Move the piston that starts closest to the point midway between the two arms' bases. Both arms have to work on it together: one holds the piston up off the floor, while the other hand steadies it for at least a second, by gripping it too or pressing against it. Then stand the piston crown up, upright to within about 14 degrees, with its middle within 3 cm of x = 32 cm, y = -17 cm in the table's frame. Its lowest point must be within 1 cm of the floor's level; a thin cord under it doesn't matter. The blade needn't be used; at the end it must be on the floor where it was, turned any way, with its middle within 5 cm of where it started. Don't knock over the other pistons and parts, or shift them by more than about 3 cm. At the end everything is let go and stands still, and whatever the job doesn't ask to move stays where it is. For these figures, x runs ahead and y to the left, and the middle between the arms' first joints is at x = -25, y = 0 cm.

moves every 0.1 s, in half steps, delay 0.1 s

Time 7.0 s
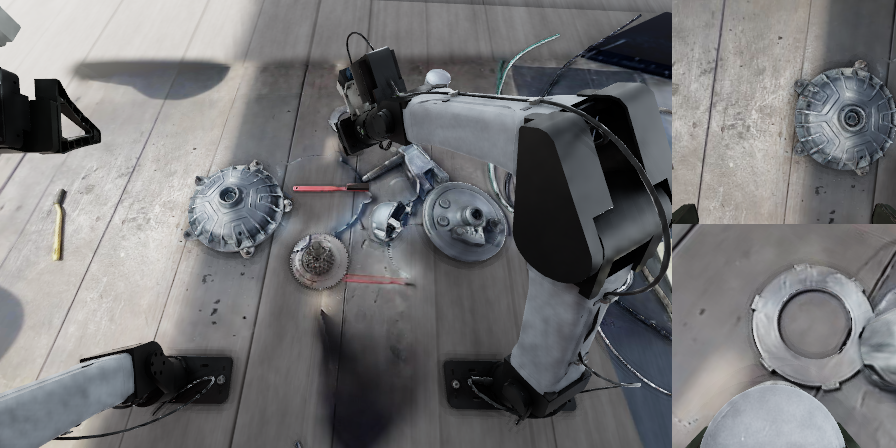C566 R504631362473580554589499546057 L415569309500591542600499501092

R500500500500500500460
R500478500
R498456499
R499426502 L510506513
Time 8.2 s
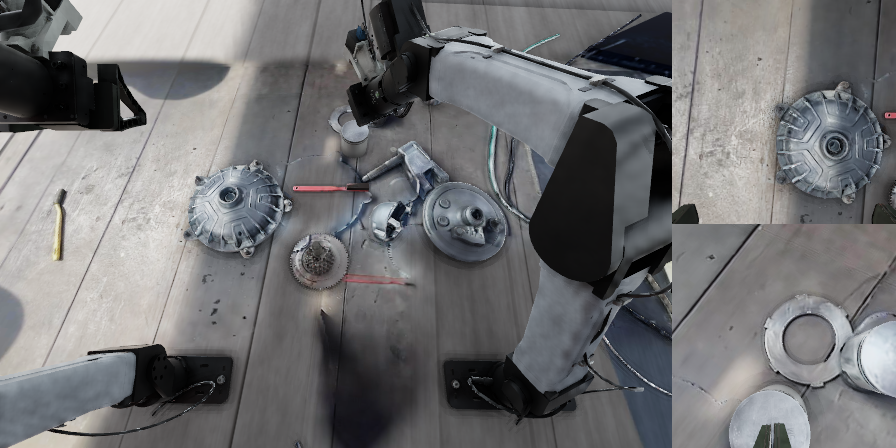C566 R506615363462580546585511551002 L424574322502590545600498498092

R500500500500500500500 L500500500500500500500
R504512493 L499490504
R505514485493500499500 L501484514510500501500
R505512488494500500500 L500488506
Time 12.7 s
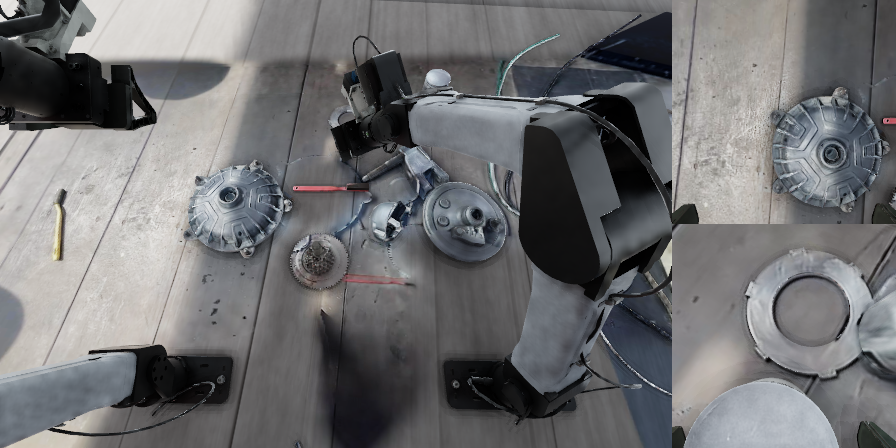C566 R506633361472580553589501545091 L425576323503589545600498497092

R497506497 L502492501
R497506497 L502492501
R498506499 L500492500
R498506499 L499492502
R498506499 L499492502
R498504499 L500492500
R498504499 L502492501
R500504497 L502492501
R500504497 L500492500
R498504499 L499492502
R498504499 L499492502
L500492500
R496496502 L502492501
R493490505503500497500 L502492501
R493490508 L499492502
R493490508 L499492502
R495488509 L500492500
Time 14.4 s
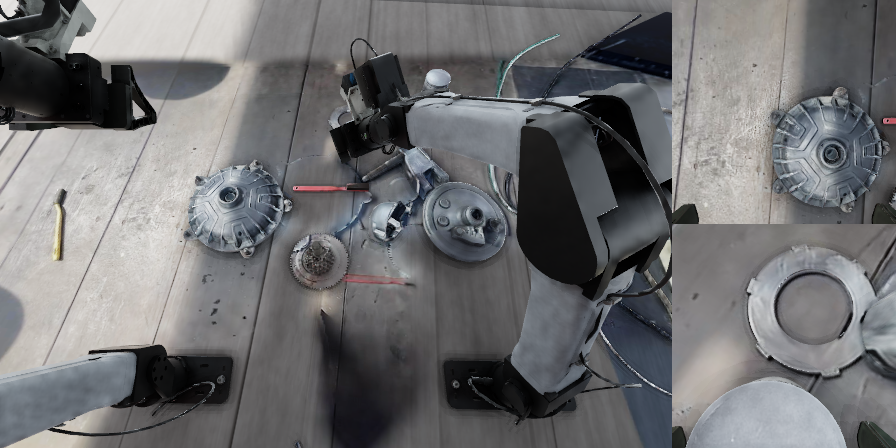C566 R506634360473581553589500545091 L425576323503589545600498497092

R495484509 L502492501
R495484509 L500492500
R493486508 L499492502
R493488508 L499492502
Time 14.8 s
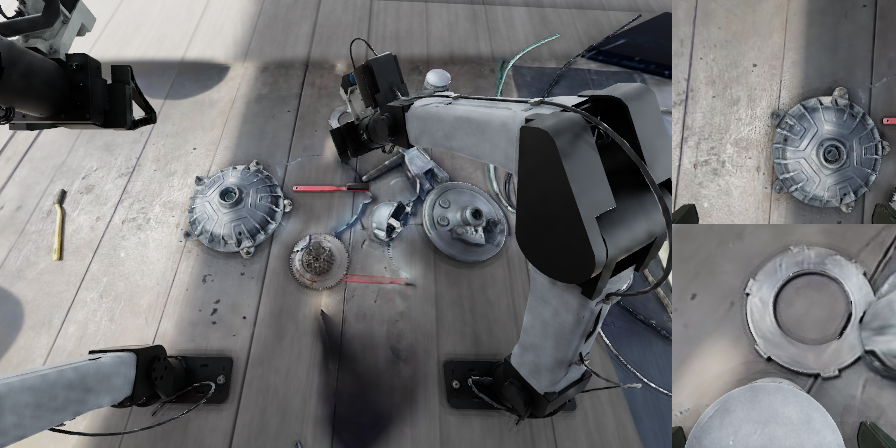C566 R506633360473581553589500545091 L425576323503589545600498497092

R493488508 L502492501
R495488506 L502492501
R495488506 L500492500
R495488506 L499492502
R495488506 L499492502
R495488506 L500492500
R495488506 L502492501
R496488507 L502492501
R498490506 L500492500
R499494504 L499492502
R499496502 L499492502
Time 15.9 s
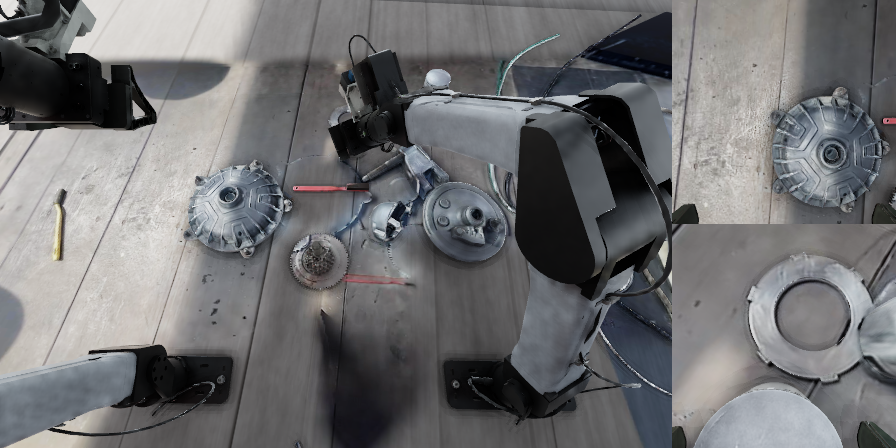C566 R505632361473580553589500545091 L425576323503589545600498497092

R499496502 L500492500
R499496502 L502492501
R499496502 L502492501
R499496502 L500492500
R499496502 L499492502
L499492502
L500492500
L500492500
L502492501
R500498500503500500460 L502492501
R500498500503500500460 L499492502
R500500500500500500460 L499492502
R502500501500500500460 L499492502
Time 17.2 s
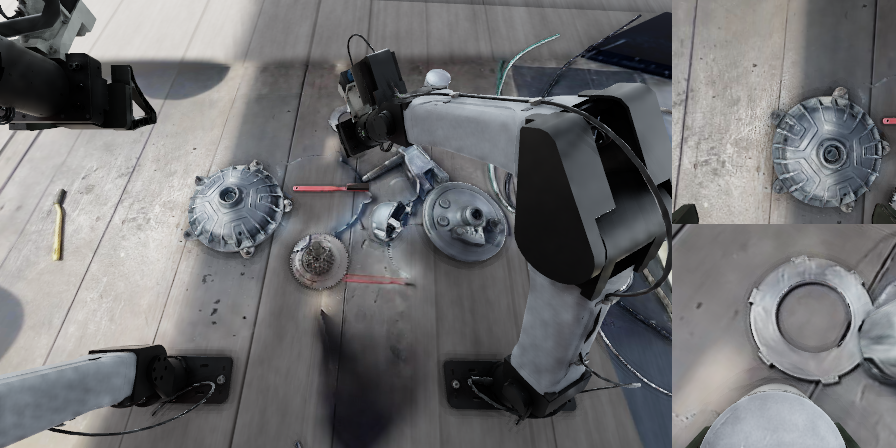C566 R505632361474580554589499545057 L425576323503589545600498497092

R502500501502500501460 L502492501
R502500501502500501460 L502492501
R502478501 L500492500
R502456501 L499492502
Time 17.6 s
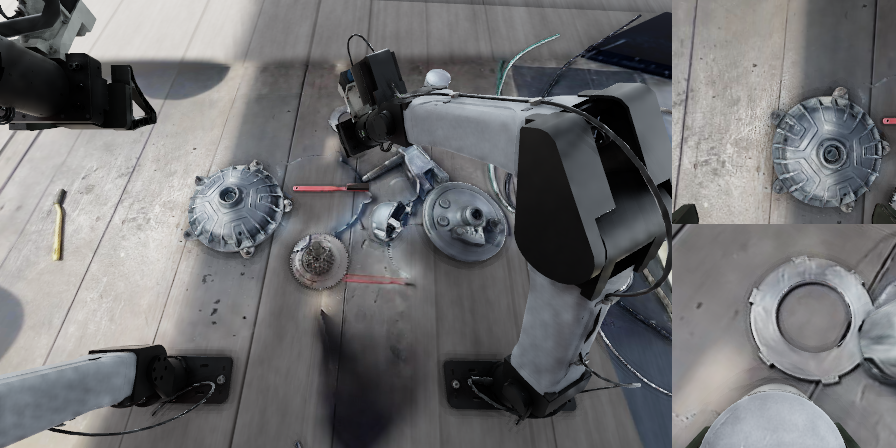C566 R505632361474580554589499545057 L425576323503589545600498497092

R502426501 L508496512
R499398507506500502490 L517502523
R495394515512500505490 L517502523
R492380519514492517490 L526510531
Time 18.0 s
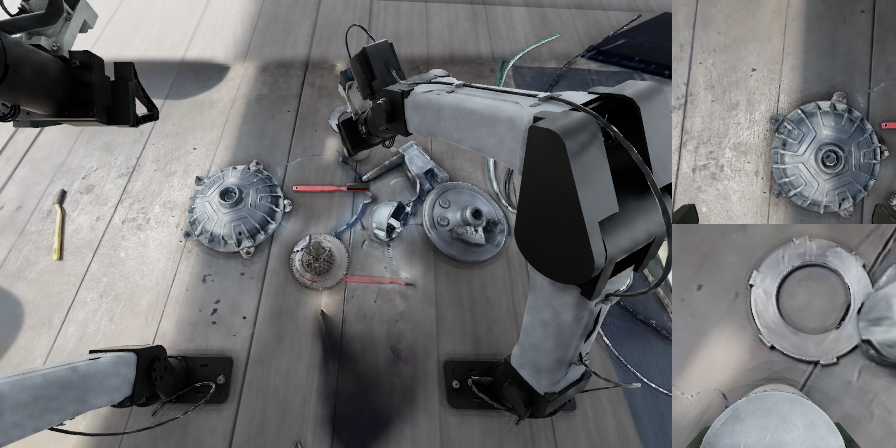C566 R506630359476585548589499545057 L426576324503589546600498497092

R494376513510484525490 L531510540
R492374506507476535490 L539510547
R494372510505470544490 L539508547
R493374505502466547490 L540504545508504497500
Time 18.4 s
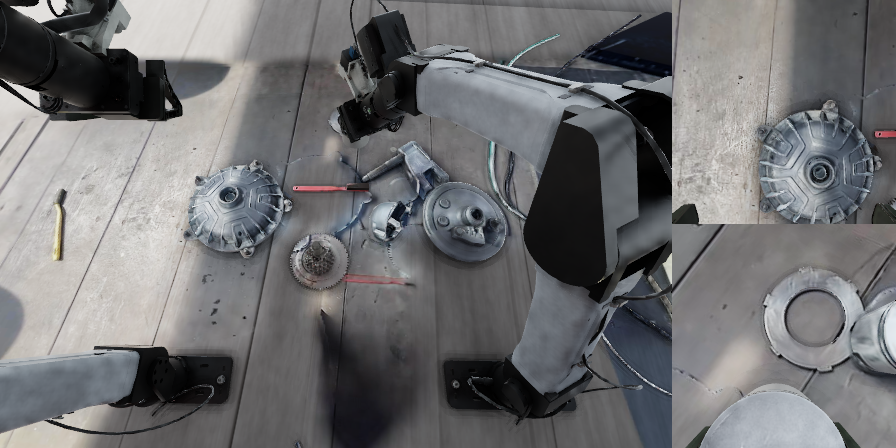C566 R505621360468584545587507549057 L431580330504590544600498496092

R489376498501464548490 L540504545516512493500
R484380491502462549490 L544506541519520490500
R485386487502460549490 L550524527515526489500
R498394477503466542490 L560526520513532488500
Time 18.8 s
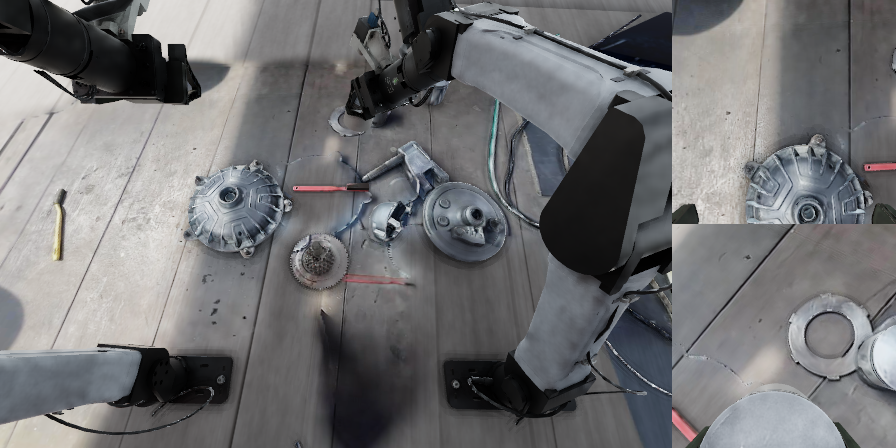C566 R507609361448578535577525559057 L436580339507584554600496493092

R510400469504470535490 L564522515515536486500
R508424472505478525490 L566516512517536486500
R499430483512484520490 L567514510517538486500
R492432491514488517490 L571512506517538486500
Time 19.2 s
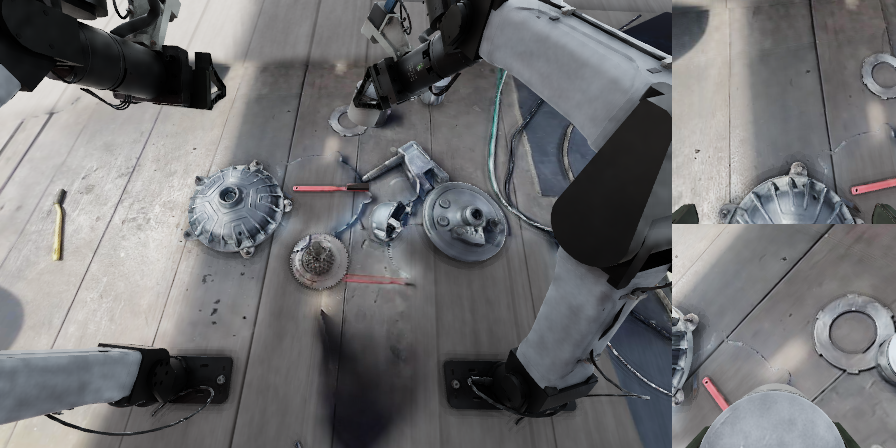C566 R509603358437573526568536564057 L443585345520577560597491479092

R494436492514492515490 L573508504520538486500
R497436495512494513490 L574512500519538484500
R497438495512494513490 L574512497517538486500
R497438495512494513490 L573510494517538486500
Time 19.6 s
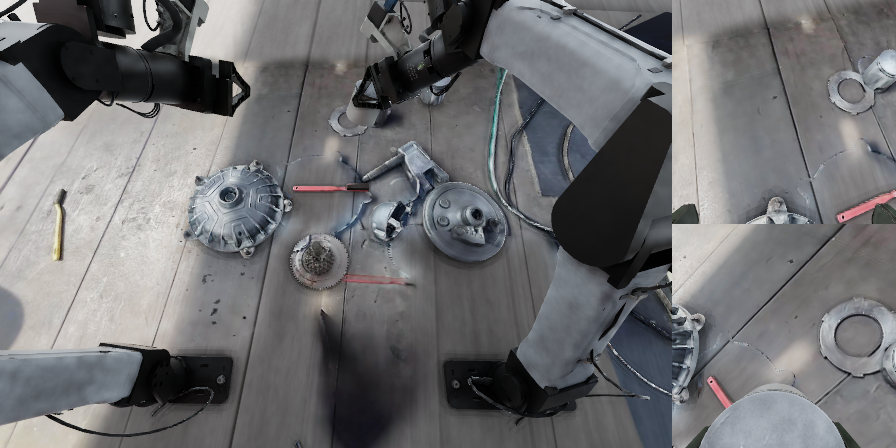C566 R508603358435572525566537565057 L452587350534568565592488464092

R497438495512494513490 L576512494519538487500
R498438496514494512490 L576520491516538487500
R498438496514494512490 L576524488516538487500
R498442496512496510490 L576530488513538488500
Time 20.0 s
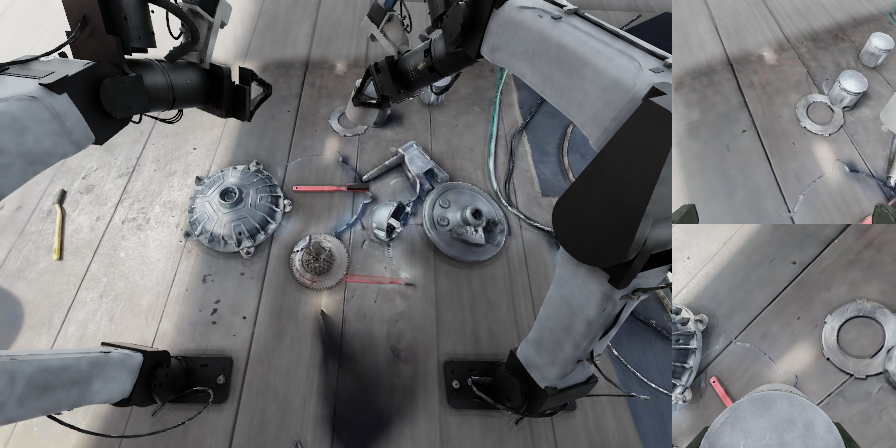C566 R508602357434571525565538566057 L462587352548555568585489449092

R500448497511496509490 L577536484512538489500
R500452497511496509490 L577538481512538489500
R501454498511496509490 L576536479512538489500
R503456497509498508490 L575536474512538489500
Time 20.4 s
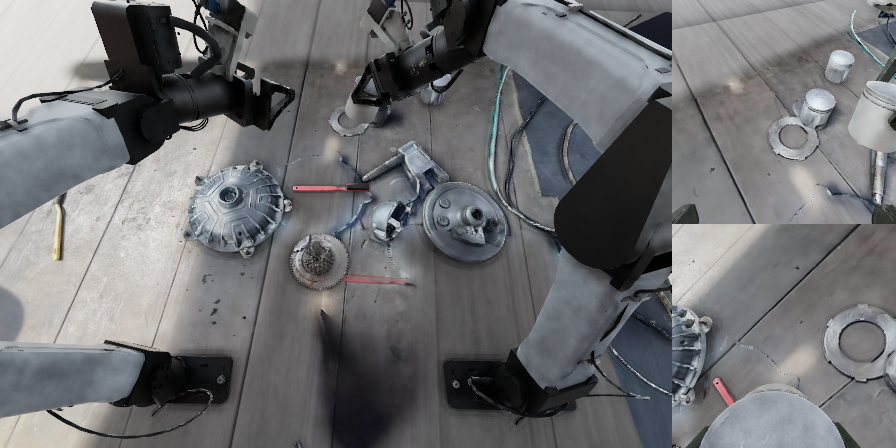C566 R508601357433570525564537567057 L471589353562543566576491435092

R503456497509498508490 L574534472513538490500
R503456497509498508490 L569534469512536492500
R503456497509498508490 L562532471509532492500
R503456497509498508490 L552530473507528492500
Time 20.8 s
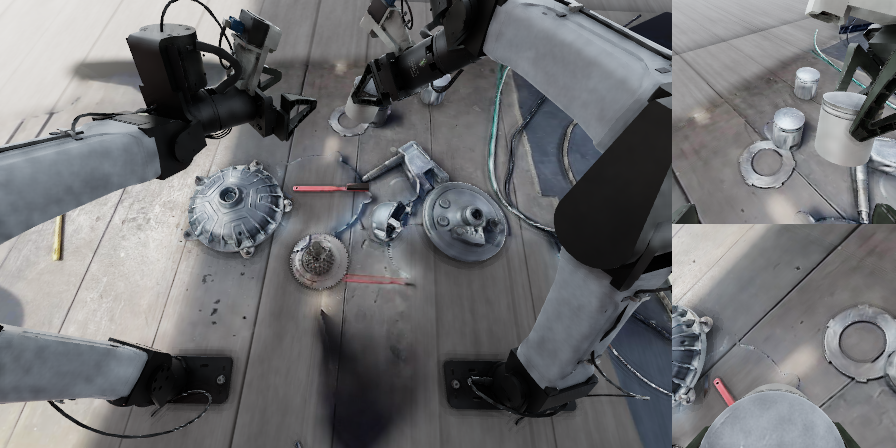C566 R508601357433570525564537567057 L481591351573532560565495424092

R503456497509498508490 L538526474501522496500
R500462497508498507490 L532526475500520497500
R498476499506498505490 L531520479503518497500
R497492500 L533522480503518497500
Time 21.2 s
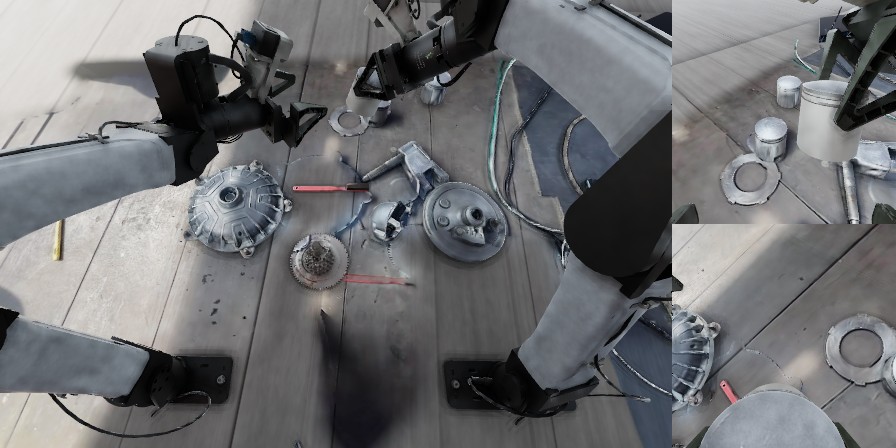C566 R508595357431567527563537568057 L485592350579526556559497419092

L531526479501518498500
L529526478501516498500
R499504502 L529524478501516498500
R499504502 L525524480500514500500
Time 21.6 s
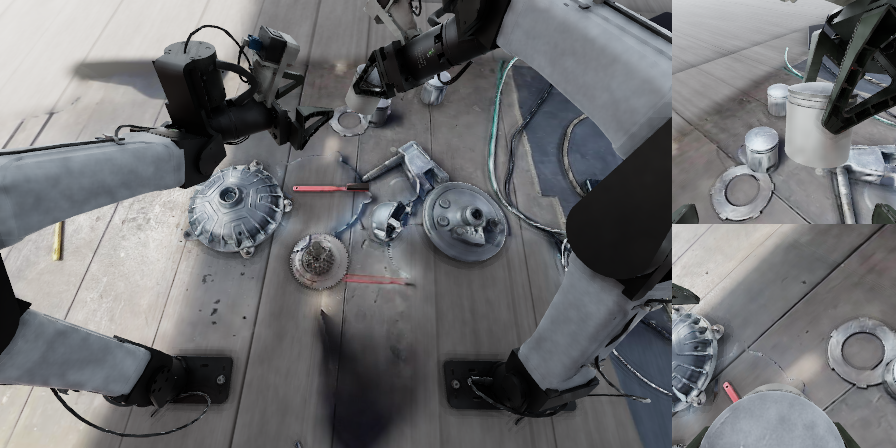C566 R508595357431567527563537569057 L488593350582522553555499416092

R500504500 L520522483499512502500
R500506500 L514520483497510500500
R500506500 L513518485499510502500
R500506500 L513518485496510502500
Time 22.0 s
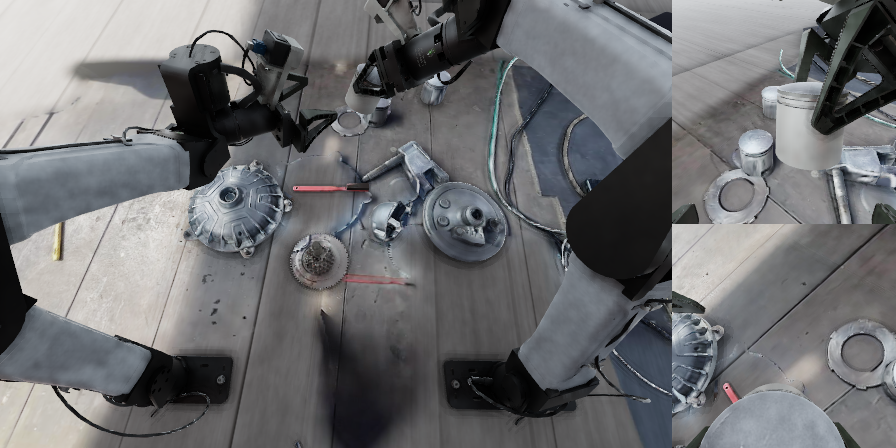C566 R508595357431566528563537569057 L490594349583521551553499415092

R500506500 L513520485496508502500
R500506500 L512520486497508503500
R500506500 L512520486496508502500
R501506498 L512520486496508502500
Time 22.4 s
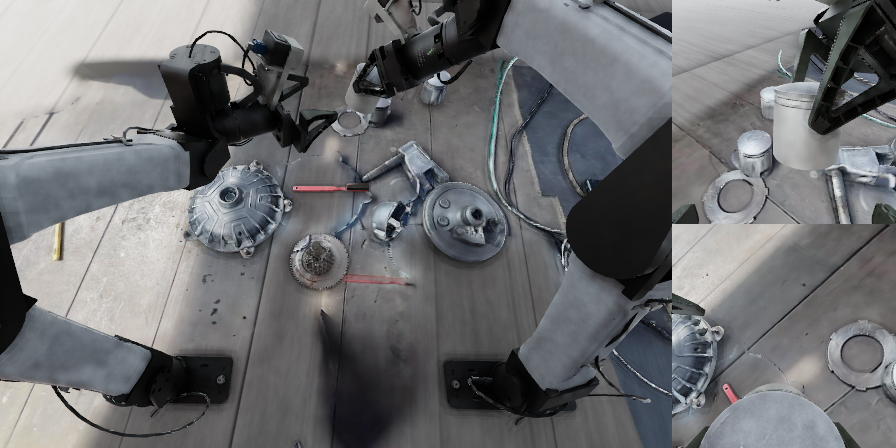C566 R508594357430566528562536569057 L490594349583521551552499415092

R501506498 L512520486496508502500
R501506498 L512520486496508502500
R501506498 L512520486496508502500
R501506498 L510516488497506503500
R501506498 L505510491
R501506498 L502506494
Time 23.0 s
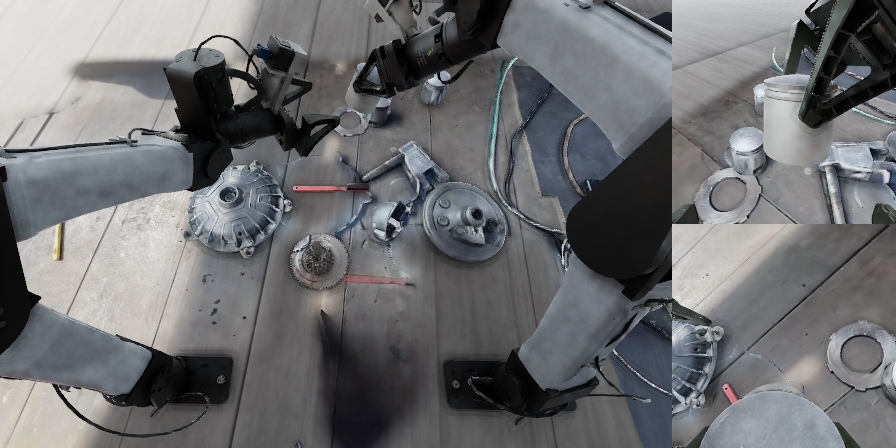C566 R508594357430566528562536569057 L491595348584522549550498414092

R500506497 L500504497
R500506497 L500504497
R500506497
R500506497 L500504497
R500506497
R500506497
R500506497
R500506497
R500506500
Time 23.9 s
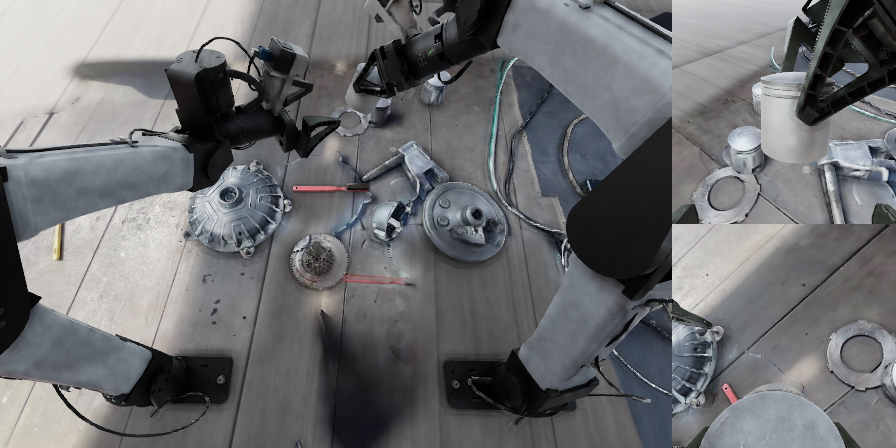C566 R508594357430566528562536569057 L491596347585523548550499413092

R498506499
R498506499
R498504499
R500506500
R500504500 L522498511502500494500
R498504499 L544500522506500490500
R498504499 L559502532506500487500
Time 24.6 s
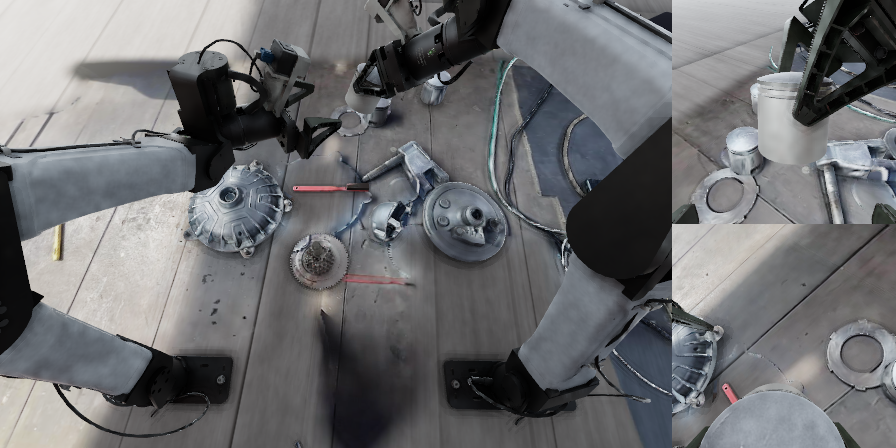C566 R508595357430566528562536569057 L493596347585521547549500413092

R500504500 L554496541505496485500
R500504500 L543478548507492485500
R500504500 L526470541506490487500
R500504500 L521472537503490490500
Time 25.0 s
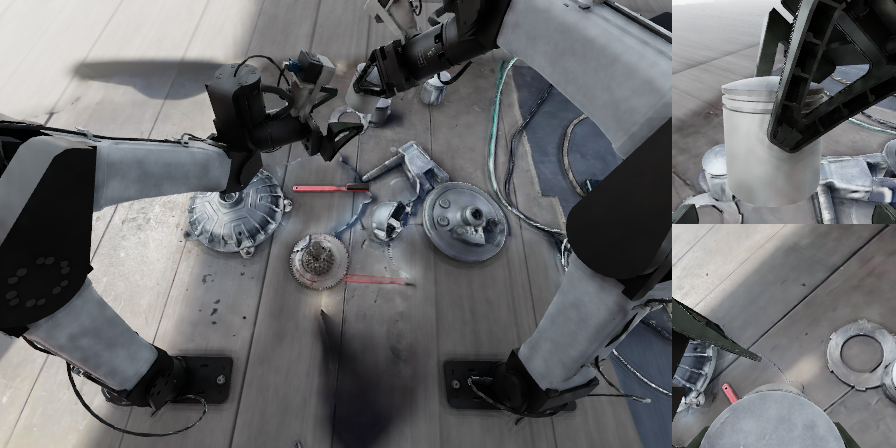C566 R508595357430566528562536569057 L502600350588516545546499411092

R498504499 L518472537505492491500
R498504499 L521472537508492491500
R500504500 L518474534507492492500
R498504499 L517476533505492491500
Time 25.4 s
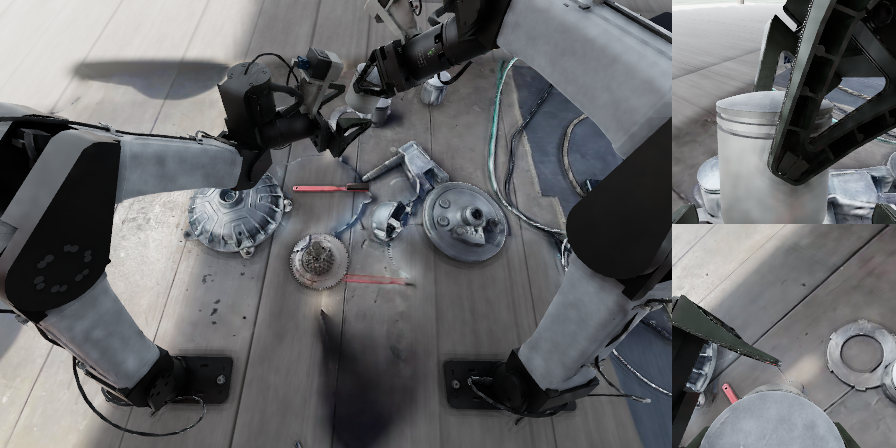C566 R508595357430566528562536569057 L506600352588514545546498411092

R498504499 L517472533507492492500
R500504500 L517474533507492492500
R500504500 L515472531507492492500
R498504499 L509472529507492492500
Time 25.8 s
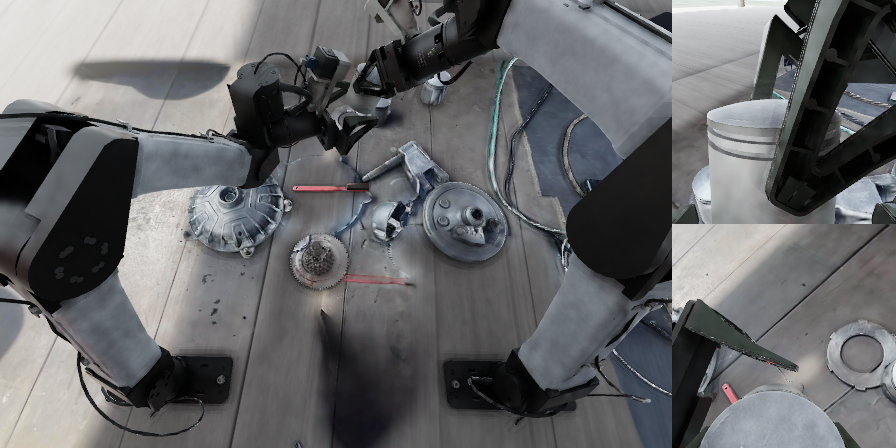C566 R508594357430566528562536569057 L508601353588513545546498411092

R498504499 L503472527505492494500
R500504500 L500472524505492494500
R500504500 L502470523505494494500
R500504500 L502472523505494494500
R500504500 L502472523505494494500
R498504499 L500474521505492494500
R498504499 L500474521505492494500
R498504499 L500474521505494494500
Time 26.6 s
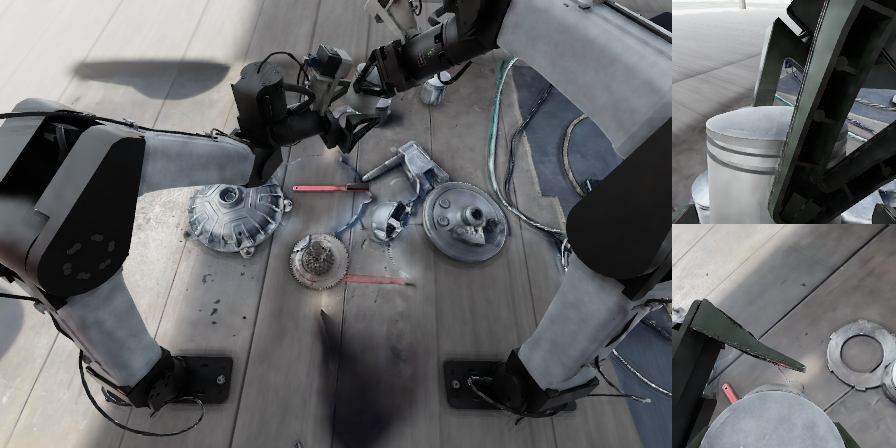C566 R508594357430566528562536569057 L509600354588512546546497411092

R500504500 L500476521504494495500
R500504500 L500476521504494495500
R500504500 L500474521505494494500
R500504500 L500476521505492494500
R500504500 L500476521504492495500
R498504499 L500476521504492495500
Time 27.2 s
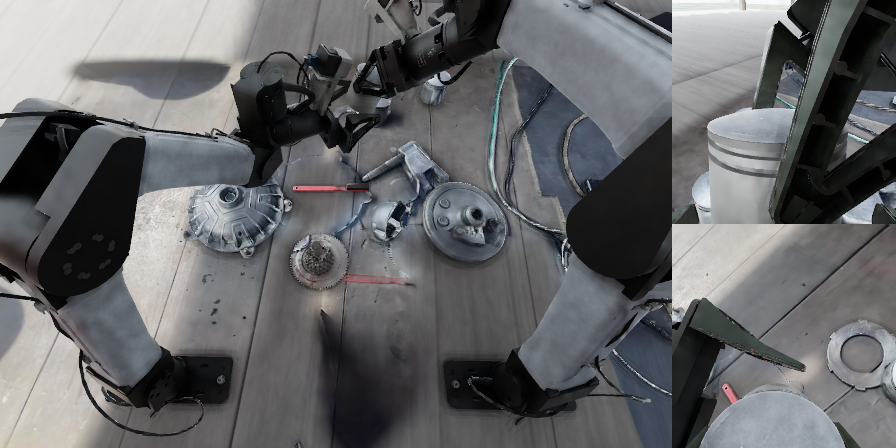C566 R508594357430566528562536569057 L509600354588512546547498412092

R500504500 L500476521504494495500
R500504500 L500476521504494495500
R498504499 L500476521504494495500
R498504499 L500476521504494495500
R500504500 L498480517504496495495
R500504500 L498490509503498497495
R498504499 L495498503500500497490
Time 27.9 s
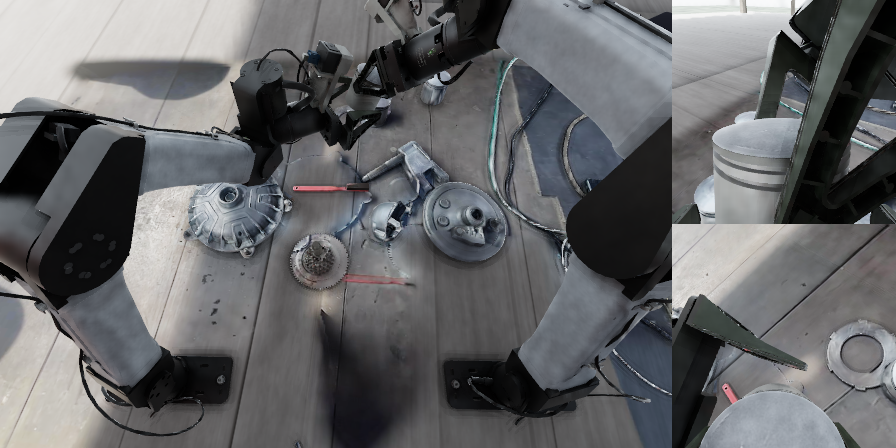C566 R508594357430566528562536569057 L509599355588511546547498412089

R500504500 L495500506500500497490
R500504500 L495500506500500497490
R498504499 L495500506500500497490
R498504499 L496496505500500497490
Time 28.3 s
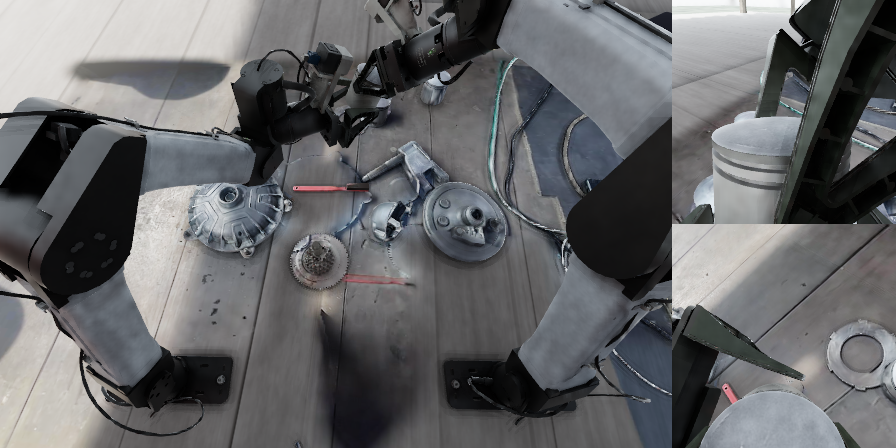C566 R508594357430566528562536569057 L510599355588511546547498412075

R500504500 L495496503500500497490
R500504500 L493496505500500497490
R500504500 L493496505501498498490
R500504500 L497496503500500497490
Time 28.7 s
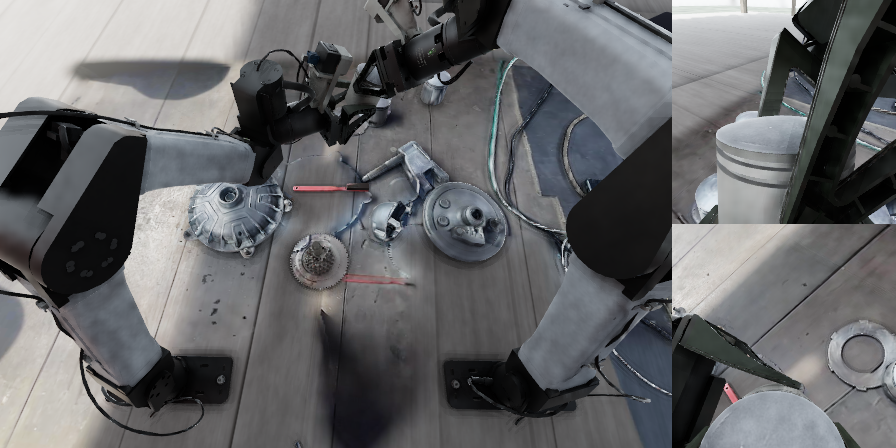C566 R508594357430566528562537569057 L509599355588511547547498412059

R502504501 L499496502500502497490
R502504501 L499496502500502497495
R502504501 L499496502500502497495
R502504501 L499496502500502497495
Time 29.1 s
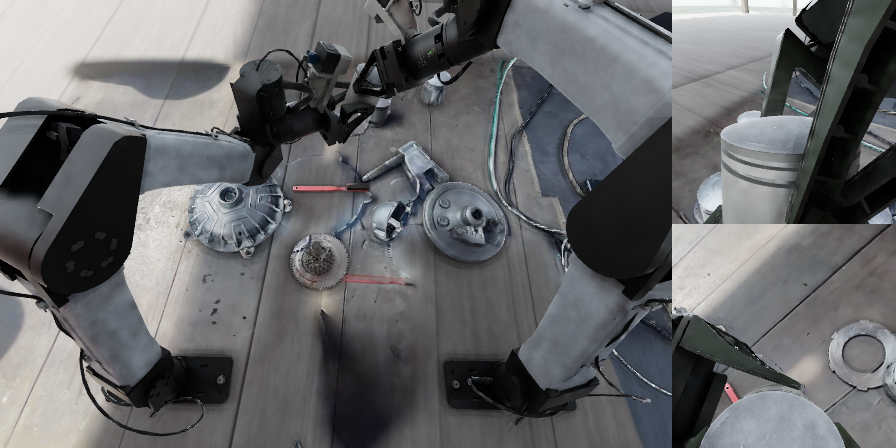C566 R508594357430566527562537569057 L509599355588511547547498412057

R500504500 L499496502500502497505
R500504500 L499496502
R500504500 L500496500
L500496500
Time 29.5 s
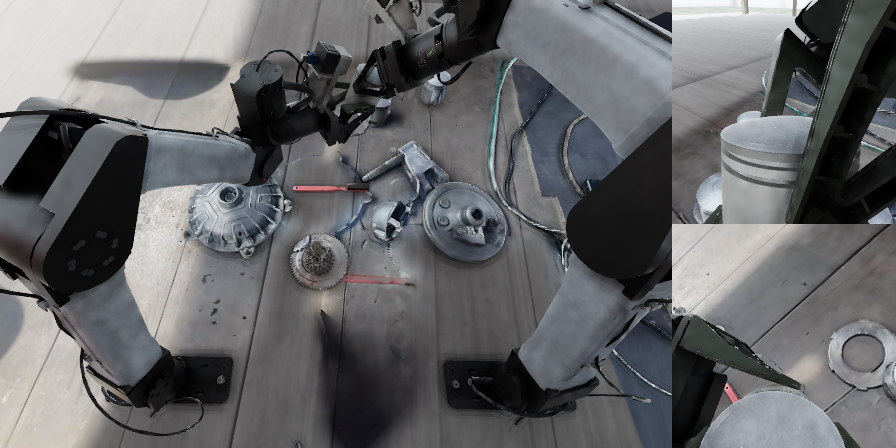C566 R508595357430566528562537569057 L509600355588510547547498412057

L501496498
L501494498
L501494498
L501494498
L501494498
L501492498
L501492498
L501492498
L501492498
L501492498
L501492498
L501492498
L501494498
L501494498
L501494498501500498535
L501494498501502498535
L499496502502498501519
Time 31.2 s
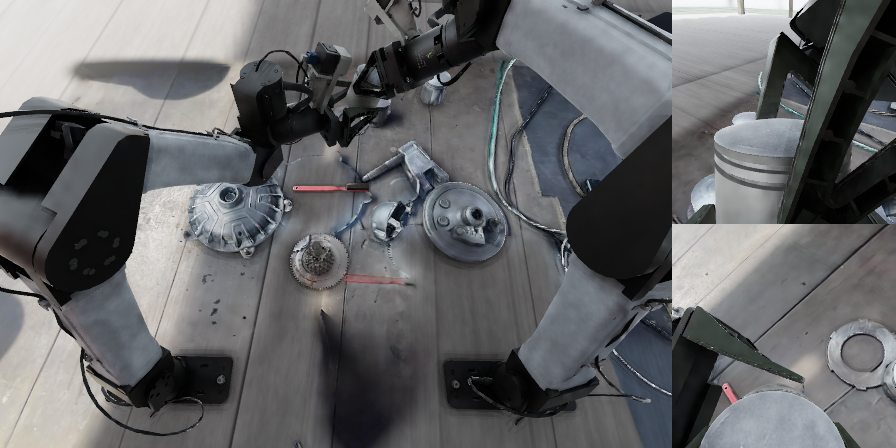C566 R508595357430566528562537569057 L510599354589510545545496411082

L496498507503494503500
L495498509503492503500
L494498510503492503500
L472494499503492503500
L451488490505492504500
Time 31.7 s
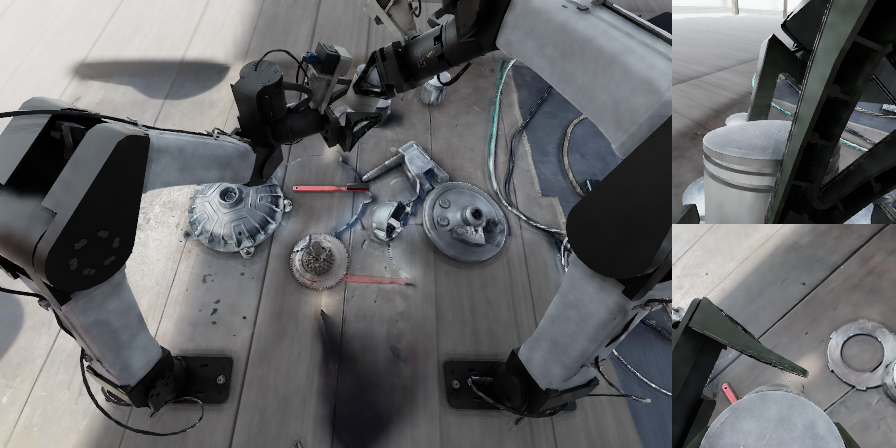C566 R508595357430566528562537569057 L510599354590509543543495410091

R520502514 L429484476505492504500
R539506528 L413474470506490502500
R558508547501502498490 L409466464509492502500
R567510563504504498490 L412470461507494504500
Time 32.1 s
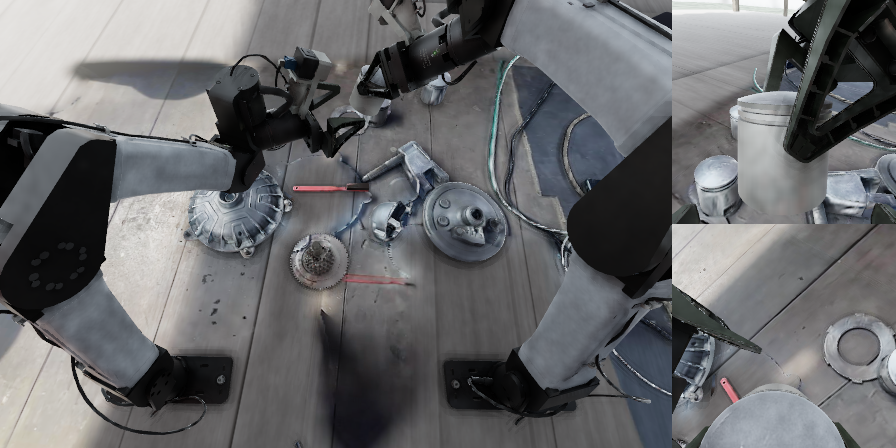C566 R511595358431567528563536568057 L501598350590510543544493410091

R567520563503508490490 L413476460507494504500
R564522560506512484490 L415480458507494504500
R566524562510518477490 L441490471506494505500
R571528561509522474490 L467498483506496505500
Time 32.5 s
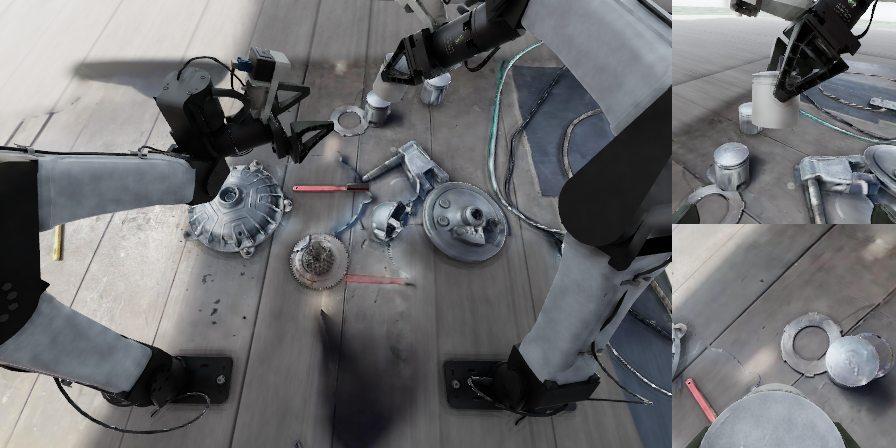C566 R522596366436570533568531566057 L488593344590508544544494411091

R576542562509526471490 L484504491503494505500
R577554564508528470490 L485510495503492505500
R571570558509528468490 L483508498503492505500
R566586549506530468490 L484506500503492505500
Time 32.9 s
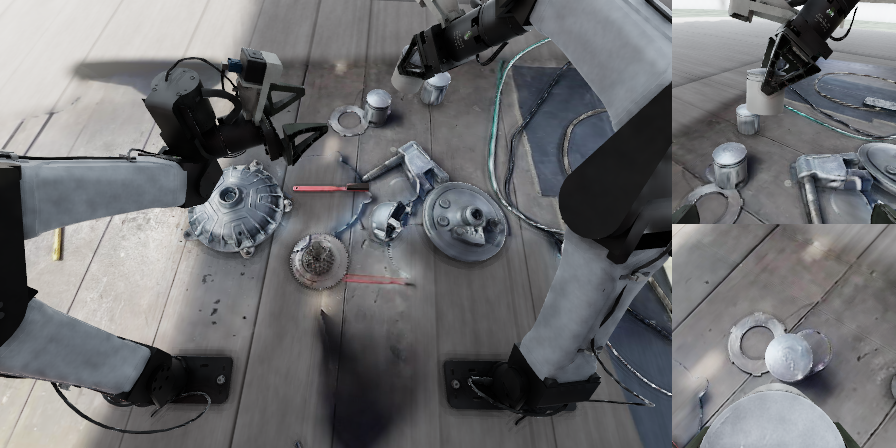C566 R531598374450574545578517560057 L487593342590508542543494410091

R556606533500530469490 L484506500503490505500
R550612522498532469490 L483506501503490505500
R538608514495526478490 L483506501503490505500
R528600508493518486490 L483506501503490505500
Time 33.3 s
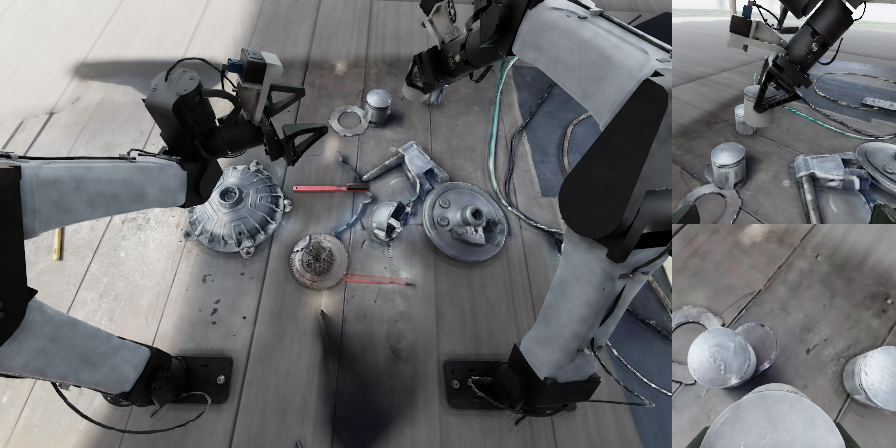C566 R538611380466577554586502551057 L487593342591508542542494409091

R513578503494512492490 L483506501503490505500
R507576501493508496490 L483506501503490505500
R506574500493508496490 L486504504505490504500
R503574500491506498490 L489500507505490504500
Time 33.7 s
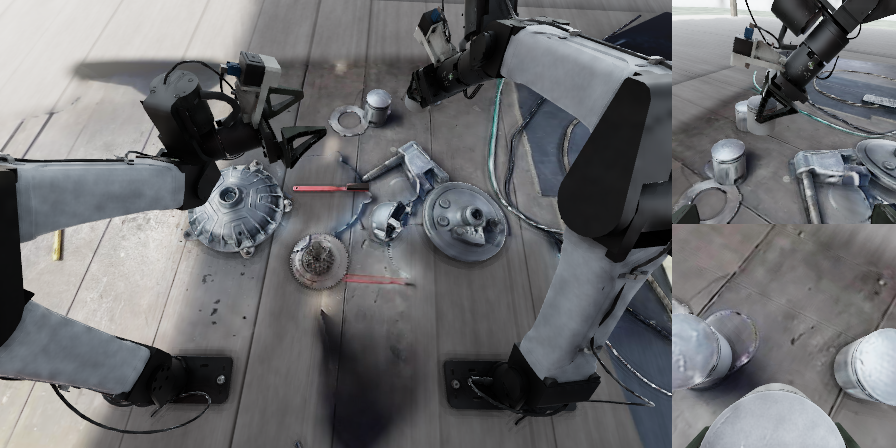C566 R541619381471578556588498548057 L487593341590509542543495410091

R504572498491506498490 L492500506503492503500
R503564500491506498490 L495500506502494501500
R504558498491506498490 L496502505
R503554500493506499490 L496502505
